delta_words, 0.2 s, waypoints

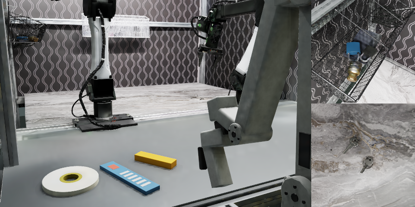R 243 104 1382, -17 97 19, 99 16 4, 65. L -417 -183 1259, -74 46 49, 54 -3 84, 19. Camera 271, 0 21 98, 100 0 0

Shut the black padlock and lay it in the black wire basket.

R right 0 open 1 L right 4 up 5 near 6 tipnear 1 tipleft 2 open 1
